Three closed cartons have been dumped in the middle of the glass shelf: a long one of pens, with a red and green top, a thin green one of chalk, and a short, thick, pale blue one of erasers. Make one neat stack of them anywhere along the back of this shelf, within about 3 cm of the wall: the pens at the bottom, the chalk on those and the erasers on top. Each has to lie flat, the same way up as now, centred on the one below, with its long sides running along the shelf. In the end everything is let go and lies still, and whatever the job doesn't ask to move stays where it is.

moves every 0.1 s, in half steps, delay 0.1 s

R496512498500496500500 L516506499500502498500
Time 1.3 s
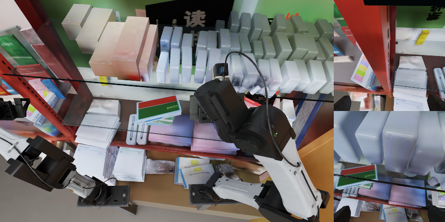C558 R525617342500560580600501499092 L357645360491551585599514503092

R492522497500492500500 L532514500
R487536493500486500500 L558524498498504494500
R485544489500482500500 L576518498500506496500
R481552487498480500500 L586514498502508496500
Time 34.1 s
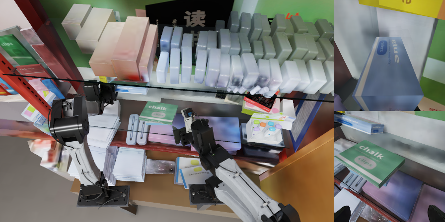C558 R508685357468552579593504536092 L431705423528550582516414548036

R510524497496504496500 L506500498
R510522497496504496500 L506500498
R510522497496504496500 L504500498
R510522497496504496500 L506500498
R510522497496504496500 L504500498
R510522497496504496500 L504500498
R508518499 L504500498
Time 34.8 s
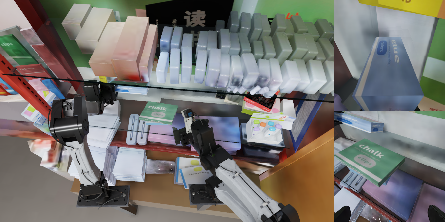C558 R509687357468553578593504535092 L431705423528550582516414548036

R506512500 L504500498
R504506502 L504500498
R504506502
R502506502
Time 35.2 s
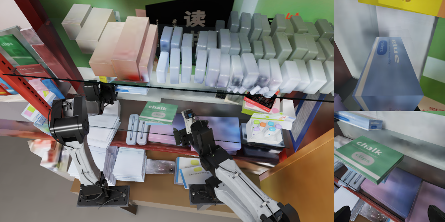C558 R509687357469554579594504535092 L432705423529550582516413548036

R502506500
R502506502
R502506502
R502506500 L498506504502502500490
R502504500 L499512508
R502504502 L499512508
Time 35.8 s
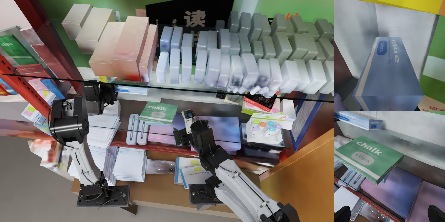C558 R509688357469554578594504534092 L432706423530550581516413547036

R502504502 L497512510504502498490
R502504500 L497506512506504498490
R502504500 L497506512506504496490
R502504502 L499508512504506496490
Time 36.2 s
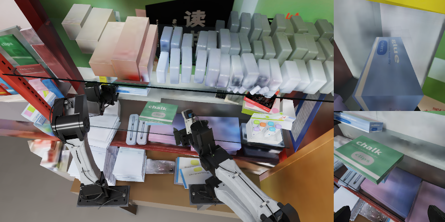C558 R509688357469554578594504534092 L432709424532549581516413546036

R502504500 L501508512504506496490
R502504500 L501502508504504498490
R502504502 L500500506
R502504502 L498498504
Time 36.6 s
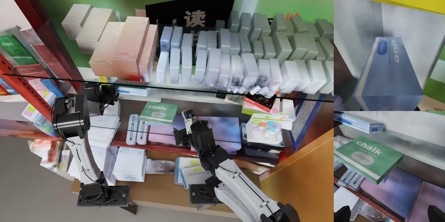C558 R509688357469554578594504534092 L432709425534548581516412545036

R502504502 L498498504
R502504500 L498498504
R502504500 L498498504
R502504500 L496498504
R502504500 L498498504
R502504500 L498498504
R502504502 L496498504
L496498504
L498498504
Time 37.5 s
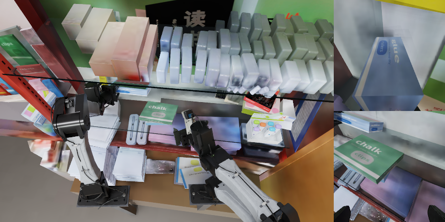C558 R509688357469554578594503534092 L432709425534548581516412545036

L498498504
L496498504
L498498504502500500540
L498498504502500500540
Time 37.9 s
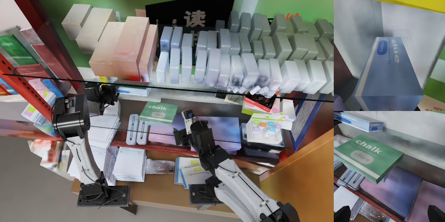C558 R509688357469554578594503534092 L433708426535546582515411543059

L496500502502500500540
L496516494496496500518
L496520494494496500512
L493522492492496501500
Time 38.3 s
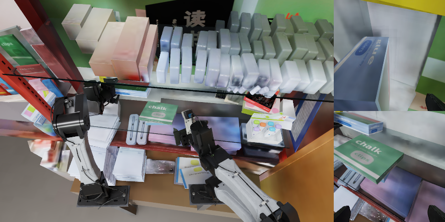C558 R509688357469554578594503534092 L433706427536544582515410541091

L493522492492496501500
L495522492492496501500
L493524492492496503500
L493524492492494503500
L493524492492494503500
L493524492492494503500
L493524492492494503500
L493524492492494503500
L493524492492496503500
L496522494494496502500
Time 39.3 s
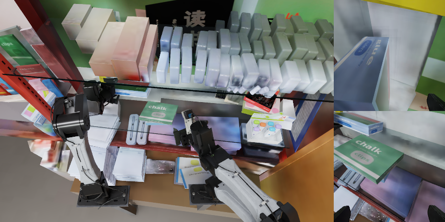C558 R509688357469554578594503534092 L433707427536544582515410542091

L496518494
L496516494
L496516494
L498518502488498503500
L501520508482500503500
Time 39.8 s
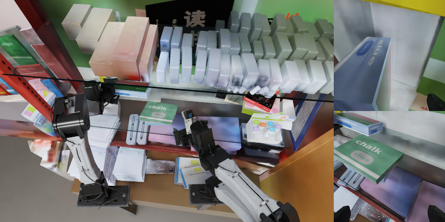C558 R509688357469554578594503534092 L433708426536547581515412545091

L501516512480500504500
L501510514483502507500
L498508502486500507500
L497506492493500509500
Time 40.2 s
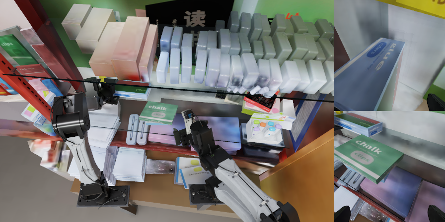C558 R509688357469554578594503534092 L432710426536557574514418556091

L498504480498500506500
L498498472
L509492459
L519484456504502504500
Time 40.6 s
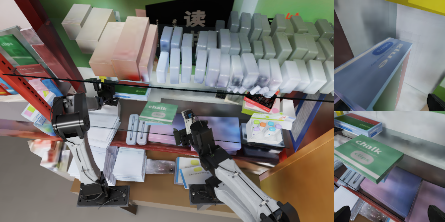C558 R509688357469554578594503534092 L432712423535559573515420557092

L533480463506502504500
L538484471
L544502471498500500500
L534516473
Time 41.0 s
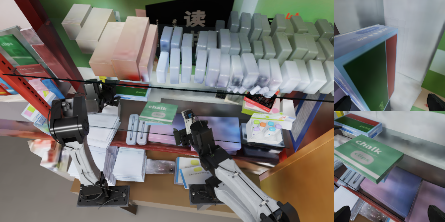C558 R509688357469554578594503534092 L437706421536554576517416551092

L524518476494496500500
L521514480494496500500
L521512482494498500500
L519512483494498500500
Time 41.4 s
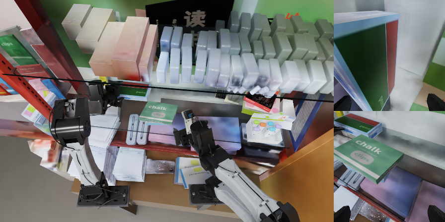C558 R509688357469554578594503534092 L440706420536554576516416552092

L519512483494498502500
L521512482494498502500
L517514483494498502500
L511516483494496502500
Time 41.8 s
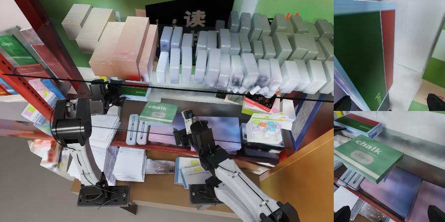C558 R509688357469554578594503534092 L443705420537554576517416551092

L505518484494496502500
L503518484494496502500
L503518482494498500500
L503518482494498500500
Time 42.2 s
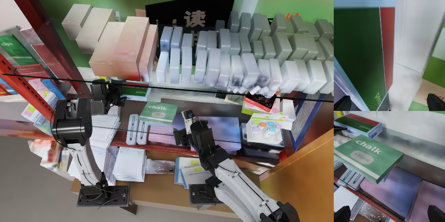C558 R509688357469554578594503534092 L444705420536554576516416552092

L503518482494498502500
L503518482494498502500
L503518484494498502500
L507522491494498502500
L510526499494498502500
L512526501494498502500
L511528507
L507532510494498502500
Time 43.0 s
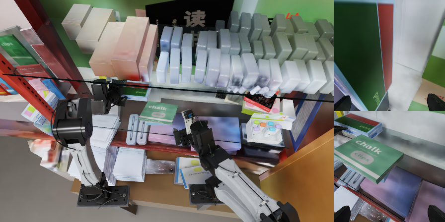C558 R509688357469554578594503534092 L445704420536553577516416551092

L507532514494498502500
L507534514494498502500
L509534513492498503500
L509534509492500503500
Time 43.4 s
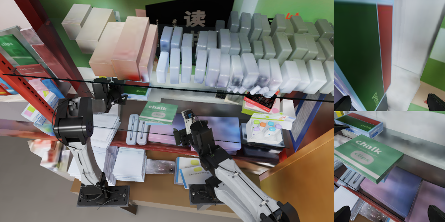C558 R509688357469554578594503534092 L445704423536553577516415550092

L506536504492500503500
L506538500492500503500
L506538498490498503500
L506538496490498503500
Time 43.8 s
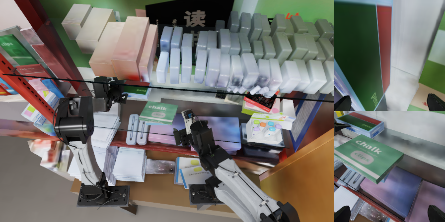C558 R509688357469554578594503534092 L445704424536552577516415550092

L506538496490498503500
L506538496492500503500
L506538496492500503500
L506538496490500503500
L501522486496500500500
L496504478500500500500
L499508460502504506500
R498500500 L504512442505510510500
R498502500 L510512441509518515500
R498502500 L512514445512522521500
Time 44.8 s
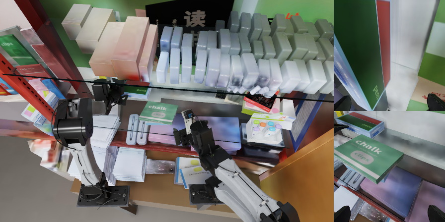C558 R509688357469554578594503534092 L446703419537549579520413545092

R498504500 L514512447516526527500
R498504500 L516510447518530531500
R496506498 L518510446521532533500
R496506498 L518510446521534533500
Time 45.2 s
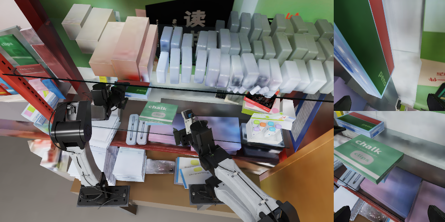C558 R509689357469554578594503535092 L448702413542546578536412532092

R496504498 L518510444523534532500
R498504500 L518508444523534532500
R498504500 L520510444523534532500
R500504500 L520508446524534532500
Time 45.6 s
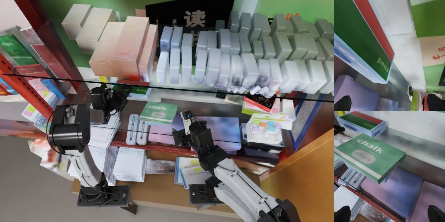C558 R508690357469554578593503535092 L451702406549542576553416512092

R498506500 L520510446524534532500
R498504500 L520510444525534534500
R498504500 L520508444525534534500
R500504500 L520510444524534532500
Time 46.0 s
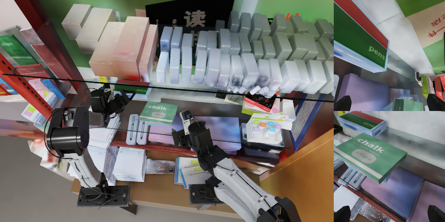C558 R508690357469554578593503535092 L454700401554540574564424494092

R498504500 L520512442523534532500
R498504500 L520516440523534532500
R498504500 L520514440523534532500
R498504500 L520512442524536532500
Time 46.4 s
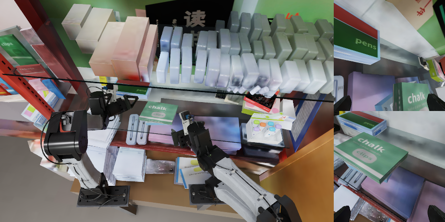C558 R507691357469554578593503535092 L456700395560539570572436474092

R498504500 L522512442524536532500
R500504500 L522512442526536532500
R500504500 L524512442526536532500
R498504500 L526514442526536532500
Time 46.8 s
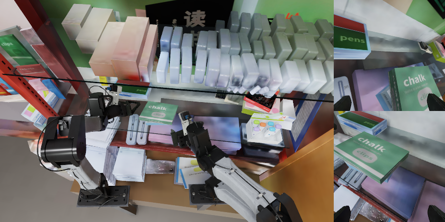C558 R506691357469554578593503535092 L458698389565540564575454453092

R498504500 L526514442526536532500
R498504500 L526514440524538530500
R498504498 L528514440526538530500
R498504498 L528512442528538530500
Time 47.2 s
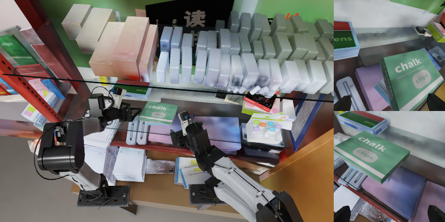C558 R506692357469554578593503536092 L459698384569542559572469438092

R500504500 L530512442526538530500
R500504500 L528514442526538530500
R498504500 L526514444526538530500
R498504500 L526512444528538530500
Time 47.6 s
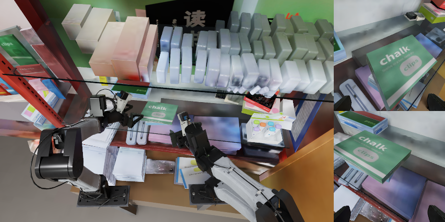C558 R505693357469554578593503536092 L463697377572545553564487424092

R493506509 L527514454528536530500
R487510515 L525518464528534530500
R478516524 L519528485518524523500
R476514528 L512528501511516515500
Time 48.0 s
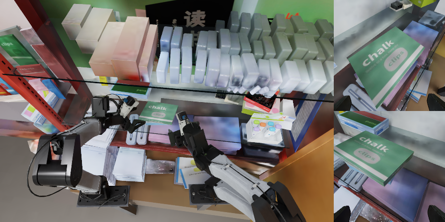C558 R503695359468554578593503536092 L466697373575547547551506414092

R478508530 L509528511505510510500
R480496530 L509532511499506508500
R480482530506504506500 L509530507496504506500
R478474530506504506500 L506526506496504504500
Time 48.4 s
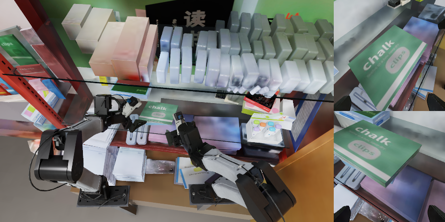C558 R501701361470558576594502535092 L467698376574548547548510413092

R478472530506504506500 L506526506
R478470530506504506500 L506528506
R478472530508504505500 L506528504
R478472530509504507500 L506528504
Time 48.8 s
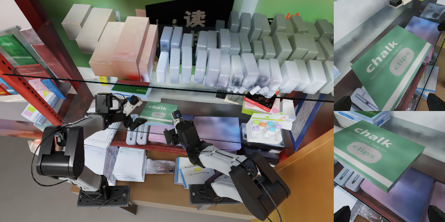C558 R499702363470558576594502535092 L467698378574548547548511413092

R482474525506504506500 L508526499
R486472521506504506500 L508524495
R485468519506504506500 L506524494
R487468517506502506500 L506524494
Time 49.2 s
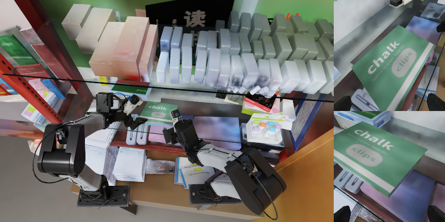C558 R498702364470558576594502535092 L468699379575548547548511413092

R487468517506502506500 L504524494
R487472517506502506500 L504524494
R487470517506502506500 L504524494
R487472517506502506500 L504524494
R487470517506502506500 L504522494
